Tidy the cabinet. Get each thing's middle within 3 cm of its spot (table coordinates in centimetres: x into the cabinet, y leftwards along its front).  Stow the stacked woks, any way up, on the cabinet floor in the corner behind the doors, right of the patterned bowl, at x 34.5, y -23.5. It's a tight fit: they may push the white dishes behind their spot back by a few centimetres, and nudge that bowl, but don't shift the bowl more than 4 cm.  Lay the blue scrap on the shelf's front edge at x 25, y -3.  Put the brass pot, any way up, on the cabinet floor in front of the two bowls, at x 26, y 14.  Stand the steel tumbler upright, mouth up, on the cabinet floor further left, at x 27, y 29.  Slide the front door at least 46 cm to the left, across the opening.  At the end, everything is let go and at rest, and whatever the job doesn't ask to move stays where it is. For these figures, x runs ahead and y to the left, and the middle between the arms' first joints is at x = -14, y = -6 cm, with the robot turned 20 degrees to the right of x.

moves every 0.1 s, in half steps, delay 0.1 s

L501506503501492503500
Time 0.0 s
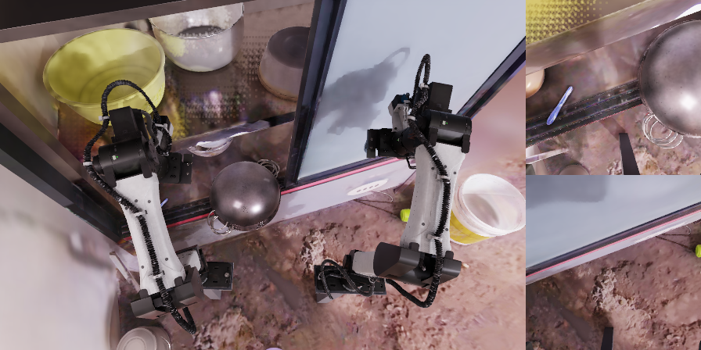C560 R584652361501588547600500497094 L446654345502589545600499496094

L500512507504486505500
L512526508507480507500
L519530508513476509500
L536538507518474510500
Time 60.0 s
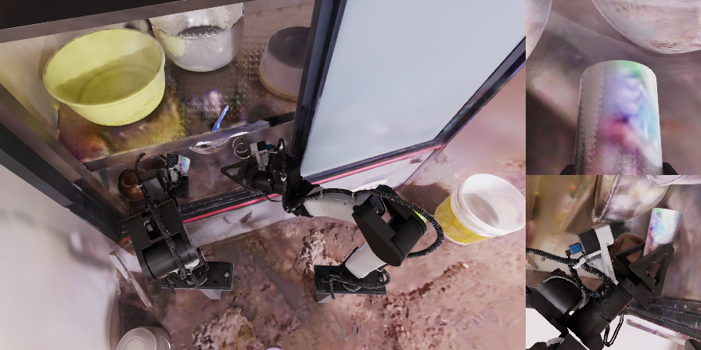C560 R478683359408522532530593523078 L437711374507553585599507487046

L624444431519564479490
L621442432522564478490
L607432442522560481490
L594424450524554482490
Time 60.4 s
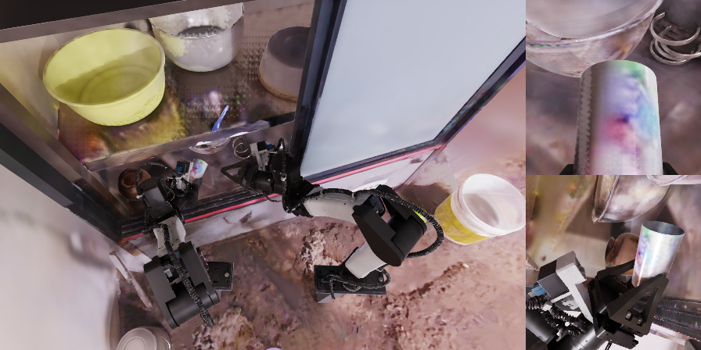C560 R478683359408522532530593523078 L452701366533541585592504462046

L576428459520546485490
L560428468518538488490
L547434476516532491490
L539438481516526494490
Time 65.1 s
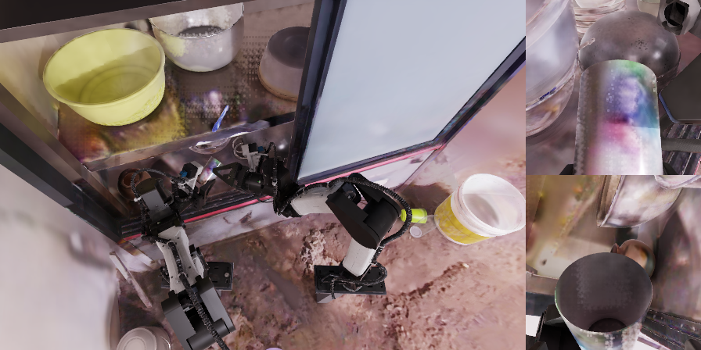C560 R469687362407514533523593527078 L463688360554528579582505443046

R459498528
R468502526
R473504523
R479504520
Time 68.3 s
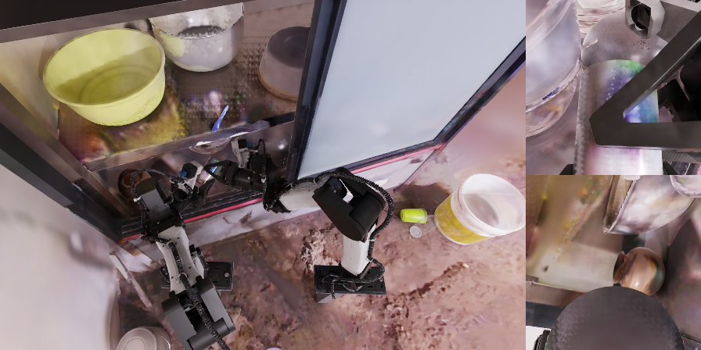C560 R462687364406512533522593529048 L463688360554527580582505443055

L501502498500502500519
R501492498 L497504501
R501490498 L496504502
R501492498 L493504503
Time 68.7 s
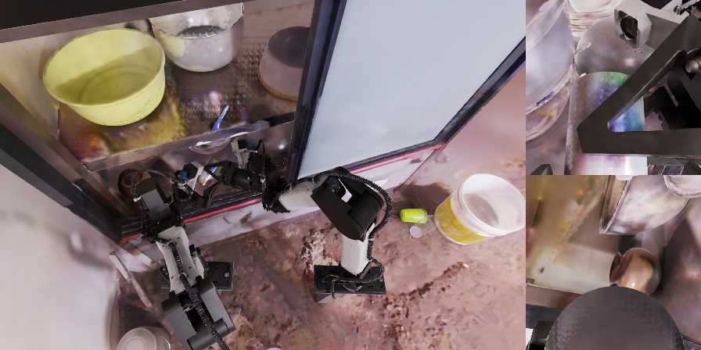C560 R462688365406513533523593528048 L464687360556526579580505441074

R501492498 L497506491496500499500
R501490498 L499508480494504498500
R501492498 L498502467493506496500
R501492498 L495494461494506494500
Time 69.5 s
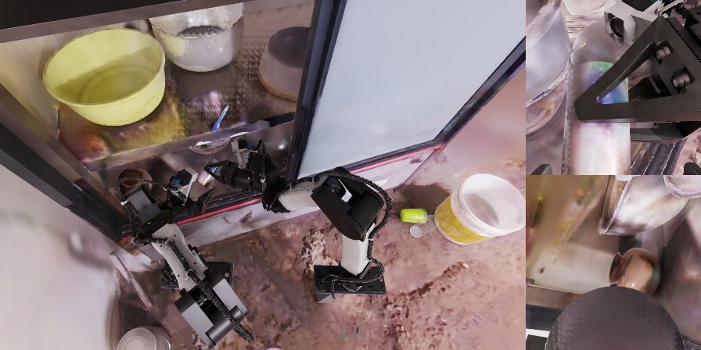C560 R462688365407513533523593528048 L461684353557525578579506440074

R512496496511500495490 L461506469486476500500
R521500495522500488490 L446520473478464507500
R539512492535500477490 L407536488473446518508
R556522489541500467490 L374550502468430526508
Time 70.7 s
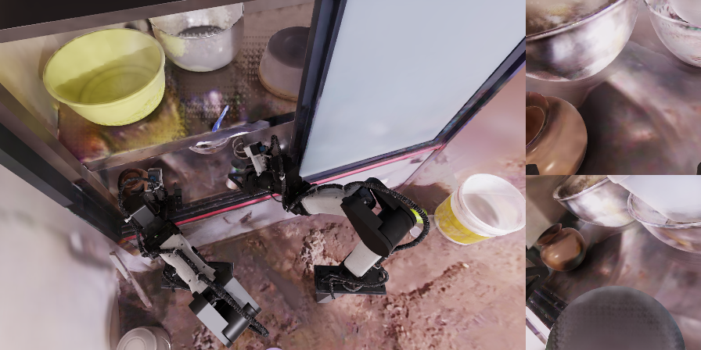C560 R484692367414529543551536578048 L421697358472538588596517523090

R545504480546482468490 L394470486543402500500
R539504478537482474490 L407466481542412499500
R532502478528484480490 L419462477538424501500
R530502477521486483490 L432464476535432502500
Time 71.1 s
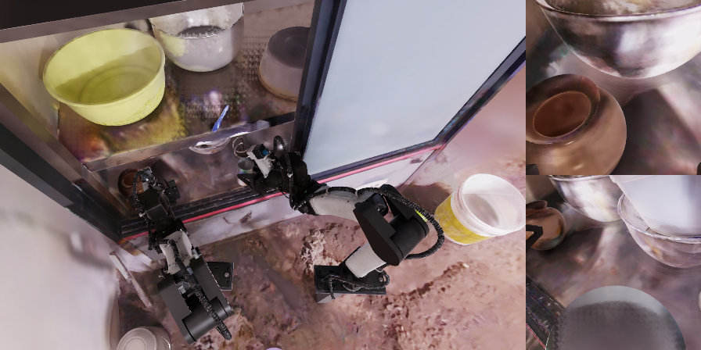C560 R490691368417531545551511586048 L413700360447533578584509554090

R524502475516488487490 L444464479531444504500
R520502475512488489490 L453468480527452503500
R517504475507490493490 L456468480524458504500
R514504476505490496490 L462468481521464505500
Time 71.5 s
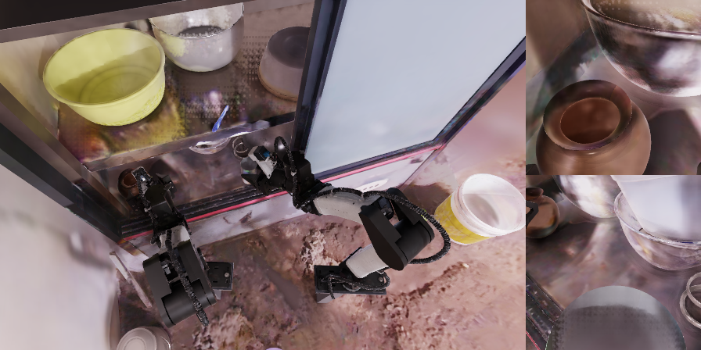C560 R492691368418533546549501587048 L409700360435529570574504567090

R512502475501492498490 L468470486518470505500
R510500475500492500490 L472472488517476504500
R505496482502494501490 L473472489514478505500
R501492491505496503490 L473472489514480505500
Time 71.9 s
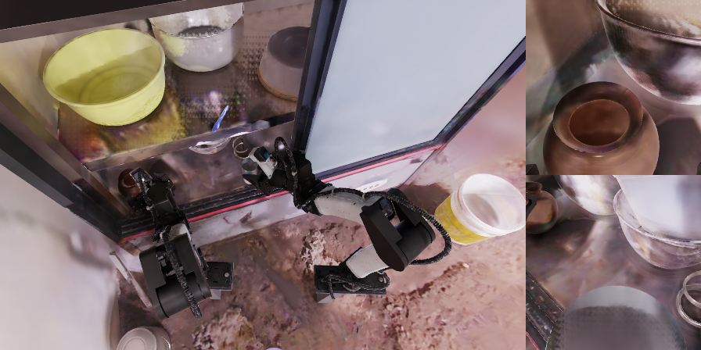C560 R492691368418533546549500587048 L408700360432528568571502570090

R502494489503496502490 L480478491509484504500
R501492488502496504490 L486484493508488503500
R502494489502496504490 L486482493508488503500
R502494489502496504490 L484482492508488503500
R501492488502496504490 L484482492508488503500
R501492488502496504490 L482482490508488503500
R502494489502496504490 L482482490508486503500
R501494488502496504490 L482482490508486503500
R501494488502496504490 L482482490508486503500
R502492489502496504490 L482482490508488503500
R502494489502496504490 L484482492508488503500
R501494488502496504490 L482482490508488503500
R501492488502496504490 L482482490508486503500
R501494488502496504490 L482482490508486503500
R502494489502496504490 L482482490508486503500
R502492489502496504490 L475472498513486506500
R501492488502496504490 L468462505519486508500
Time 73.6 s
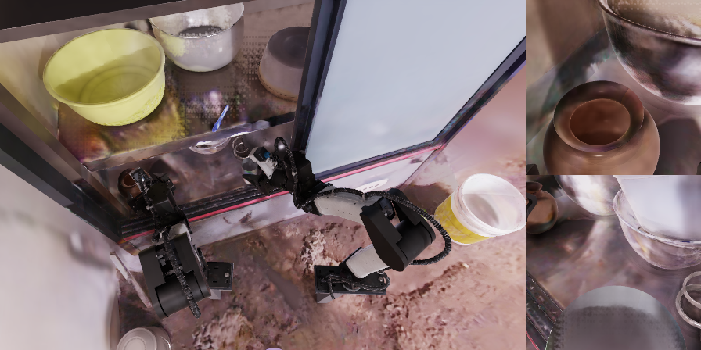C560 R492691368418533546549499587048 L408700360432528568571502571090

R501494488502496504490 L457460514519488511500
R501494488502496504490 L450456524521488512500
R501494488502496504490 L445460528518490512500
R502494489502496504490 L448466530517492511500
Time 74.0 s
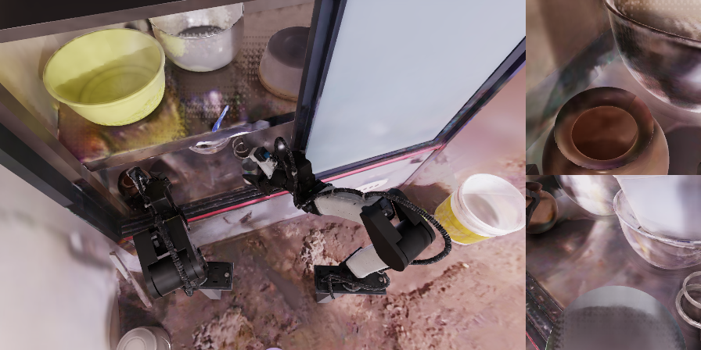C560 R492691368418533546549499587048 L404701363430527566569501573090

R501492488502496504490 L452472525512494511500
R501494488502496504490 L454478525510494509500
R502494489502496504490 L459478521509494508500
R502494489502496504490 L462480518507494507500
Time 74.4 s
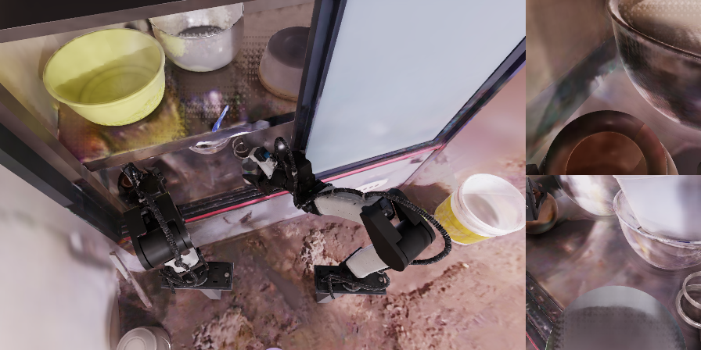C560 R492691368418533546549499587048 L399702367429527566568500573090

R502494489502496504490 L466480511506494509500
R502494489502496504490 L468484508506492509500
R502494489502496504490 L474486502504494508500
R501496488 L478482500506494509500
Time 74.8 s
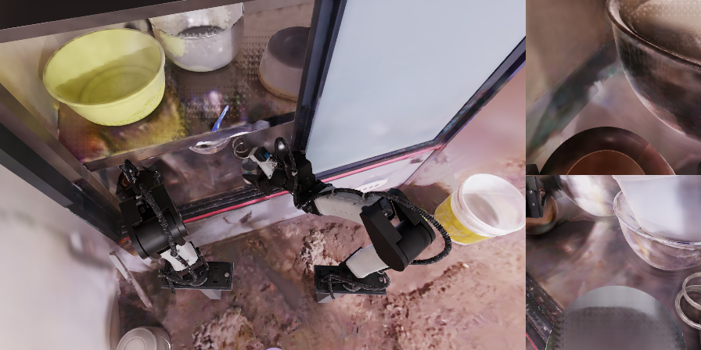C560 R492691368417532546548499587048 L397703369429527566568500573090

R501494491 L485482497506494506500
R501490496 L493490496502496504500
R499488497 L493492496501496503493
R499490497 L492492494501496503493
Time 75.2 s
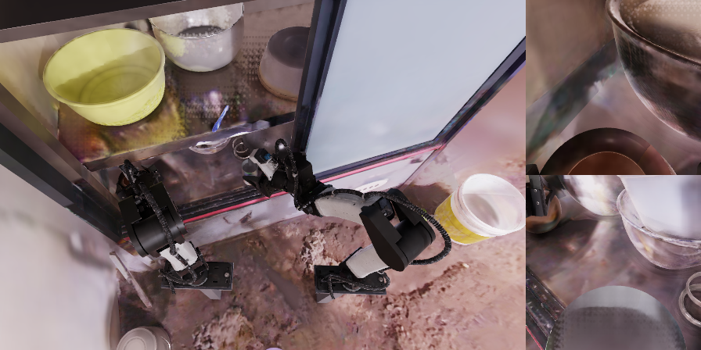C560 R492691368417532545548499588048 L396702369430526566568500573087

R499490497 L490492493501494503486
R501490498 L490492493501494503486
R502492497 L490492493501494503486
R501492496 L490492493501494503486
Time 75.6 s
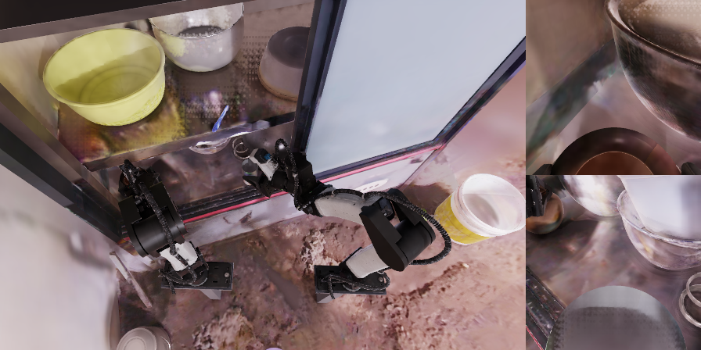C560 R492691368417532545548499588048 L397702369430526566568500573069

R501492496 L490492493501494503486
R499492497 L490492493501494503493
R499492497 L490492493501494503493
R499492497 L492492494501496503493
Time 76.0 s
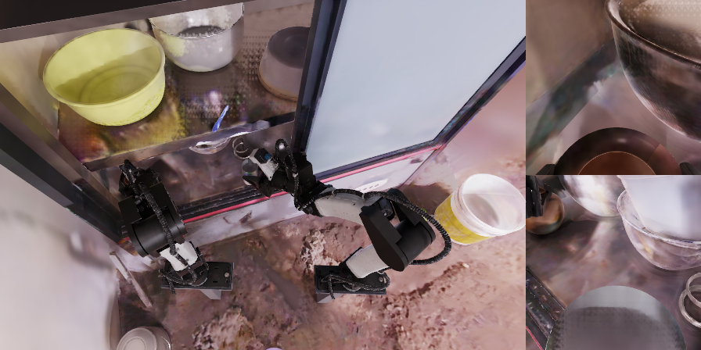C560 R492691368417532545548499588048 L397702369430526566568500573069

R501492496 L493492496
R501492498 L495492497
R499492497 L495492497
R499494497 L495492497
R501494498 L494492498
R501494498 L494492498
R501494498 L494492498
R501494498 L494492498
R501494498 L494492498
R501494498 L494492498
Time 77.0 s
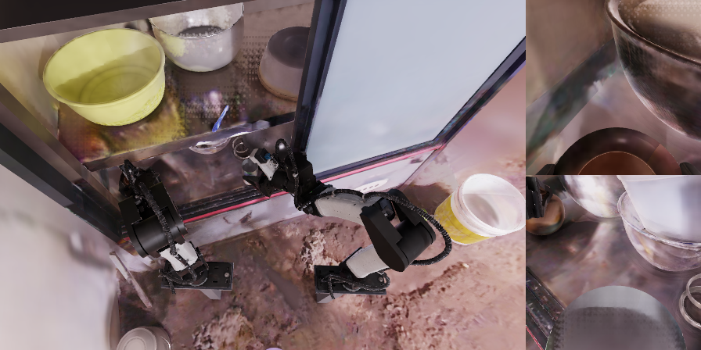C560 R492690367416531545547499588048 L397702369430526566568500573069

L494492498
L494492498
L495492497
L495494497
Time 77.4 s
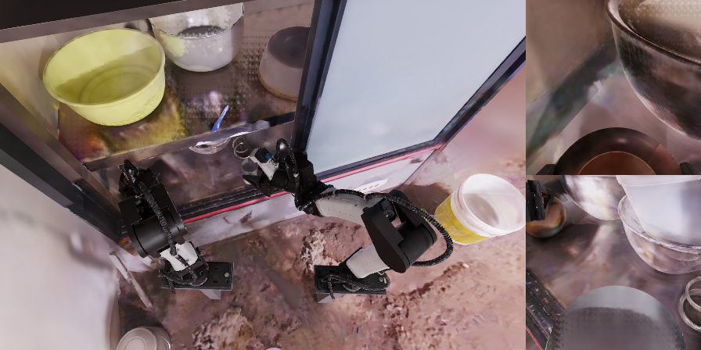C560 R492690367416531545547499588048 L396702369429527566568500573069

L497494498
L497494501
L497494501
L493484500503496502490
L489474502
L499462502503500502490
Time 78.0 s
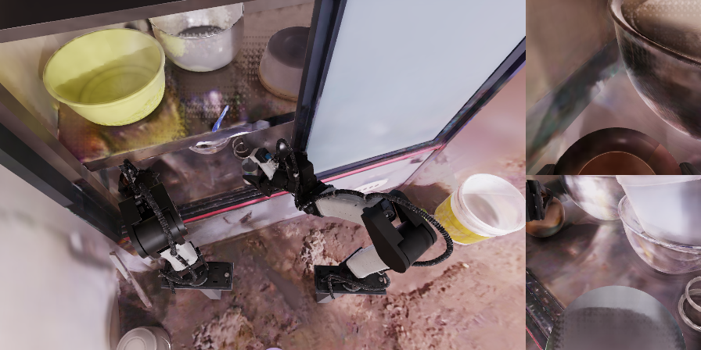C560 R492690367416531545547499588048 L396702368429528564567501574069

L511452502508504503490
L540462501508516503490
L567482501504528501490
L593504505499540497490
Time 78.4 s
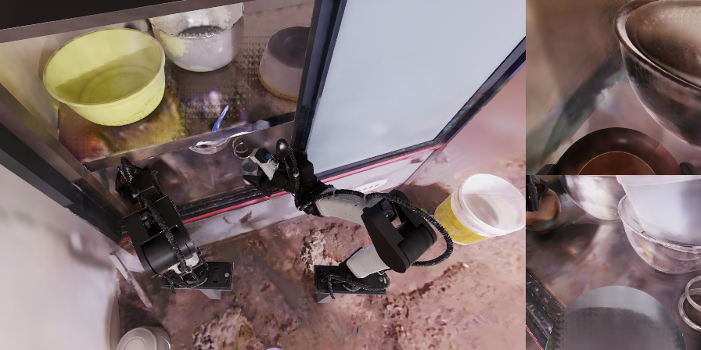C560 R492690367416531545547499588048 L398696367429525566568501573069

L612518513496550495490
L617516523498554496490
L614508528499556497490
L611498532503556499490
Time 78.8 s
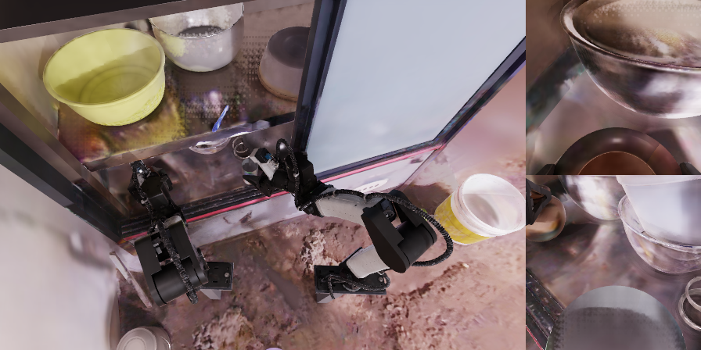C560 R492690367416531545547499588048 L412697368445528579582502557069

L610490533504556501490
L605480537511554502490
L600474541517550504490
L579476536521542505490
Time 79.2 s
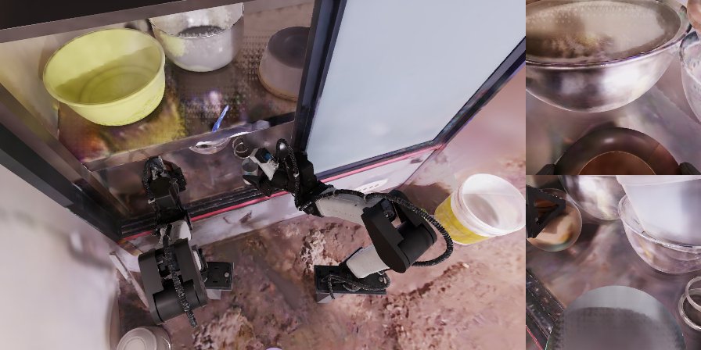C560 R492690367416531545547499588048 L426695373465526590593502536069

L563470533529534507490
L541488521523522506490
L533500512518516502490
L524504507513512502490
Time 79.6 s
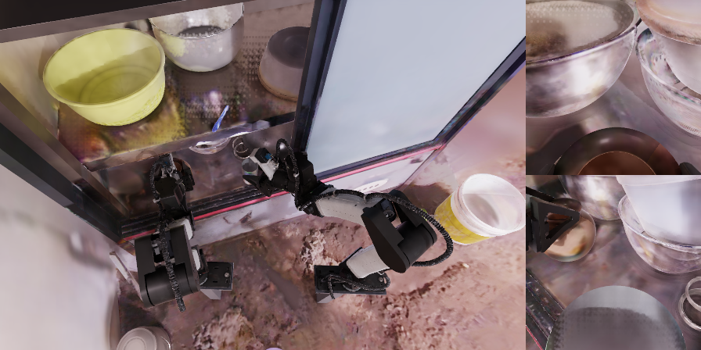C560 R492690367416531545547499588048 L431699376473526593596502527069

L518508502510510499490
L517508500508508498490
L517510497506508499490
L518508495504508498490
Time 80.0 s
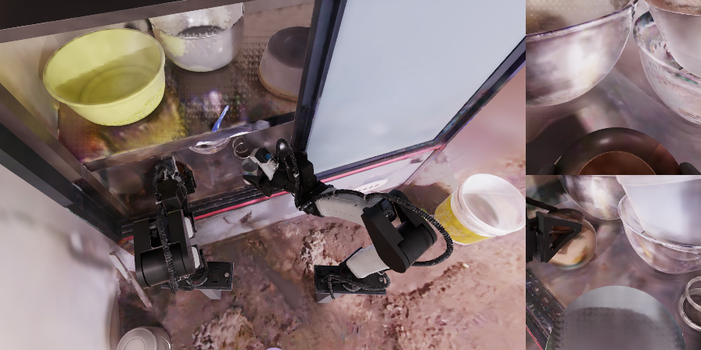C560 R492690367416531545547499588048 L431702376473527593596502527069

L518506495504508498490
L519508496502508497490
L523508498502510494490
L521508497502510494490
L521508497501510496490
L521508497501510496490
L521508497502510494490
L521508497502510494490
L521508497501510496490
L523508498501510496490
L521508497502510494490
L521508497502510494490
L521508497502510494490
L523508498501510496490
L521508497501510496490
L521508497501510496490
L521508497502510494524
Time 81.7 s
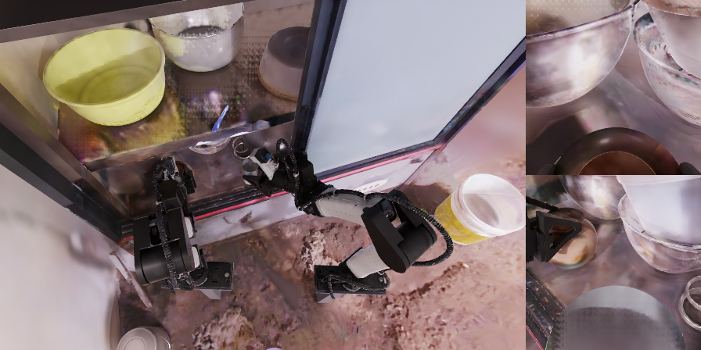C560 R492690367416531545547499588048 L431702376473526593596502527069

L521508497501510496524
L521508497501510496516
L521508497501508496500
L521508497501508496500
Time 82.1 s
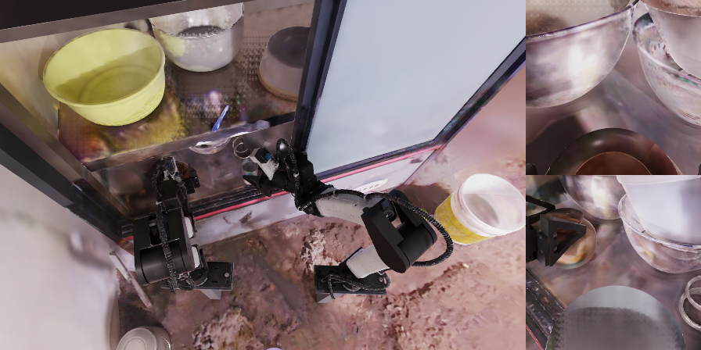C560 R492690367416531545547499588048 L432702376474526593596502527091

L519508496501508496500
L522520488494510491500
L526534479486510488500
L530544467480510487500
L533558455472510484500
L532560445469508482500
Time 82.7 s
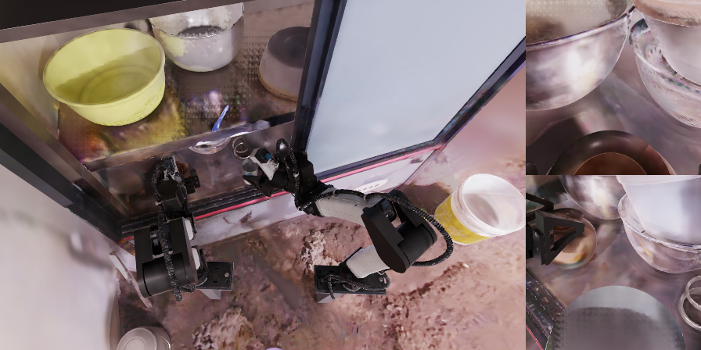C560 R492690367416531545547499588048 L433700374475526593597502526091

L534562439466508482500
L544542445471514483500
L557526451472522484500
L575510457477532484500
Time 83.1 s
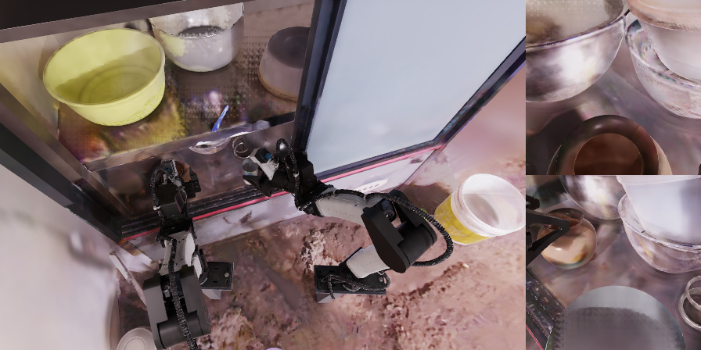C560 R492690367416531545547499588048 L435696368477529593597501524091

L591490462478540485500
L613474465481552478500
L629466466479560471500
L644454465475568462500
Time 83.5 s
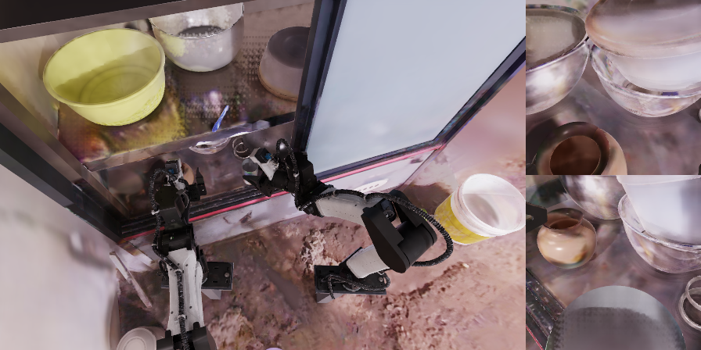C560 R492690367416531545547499588048 L447683363495526596600499506091

L654448464471574454500
L655432460471576454500
L649424458471574457500
L636416456476572467500
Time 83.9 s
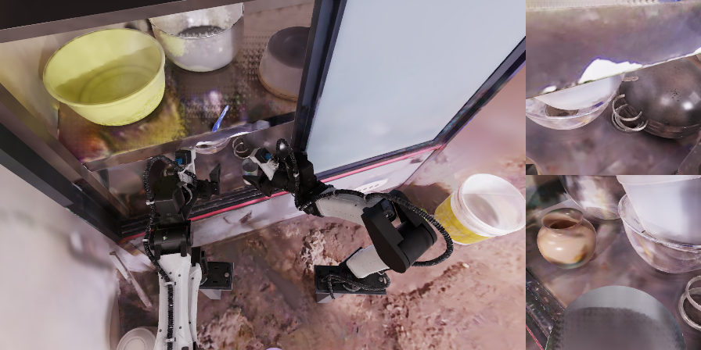C560 R492690367416531545547499588048 L468664359531527591595485472091

L622410455482568476500
R487500505501502498490 L608398455493564486500
R473500511501506498490 L601392455500562493500
R443498512500508500490 L591390455505558496500
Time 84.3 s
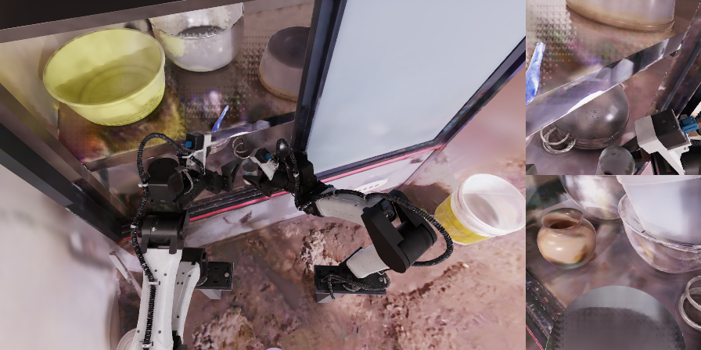C560 R492690367416531545547499588048 L483642352559520579581482444091

R417496516502508501490 L585392456508556498500
R386496512501508503490 L573406460508550498500
R371494509502510504490 L565418464507546500500
R356498499504512505490 L555440472503540499500
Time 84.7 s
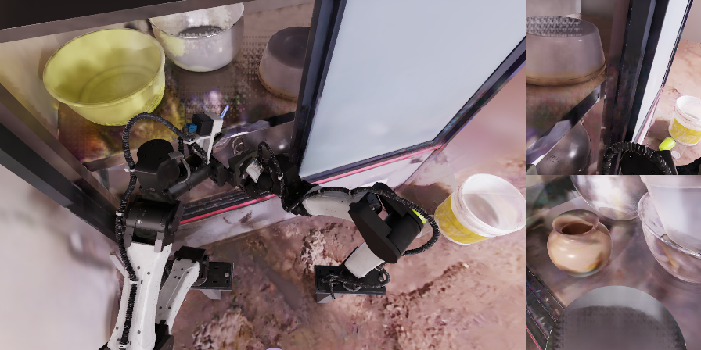C560 R477692364416534542545499589048 L493620345575510566567491426091

R351502496501512506490 L549452478502536501500
R351518491499516502490 L543470483496530502500
R355530489497518498490 L538480487496526502500
R361544488494520494490 L534492492493522503500
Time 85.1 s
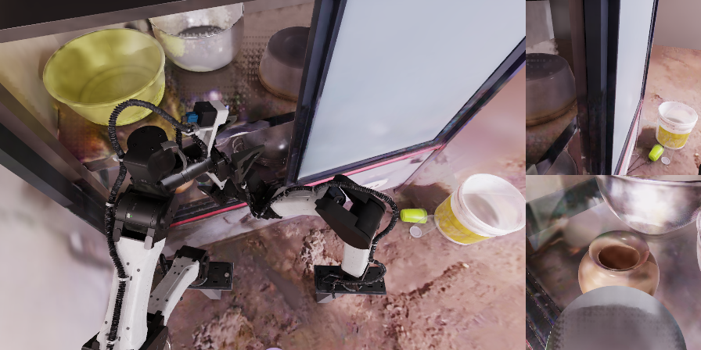C560 R452694359416534542544499590048 L497608341582504557558498418091

R364558488494522491490 L529500496492520502500
R366566499495524489490 L526506501489518502500
R366568506498526489490 L524510504489516502500
R376568520501526491490 L523518506486514503500
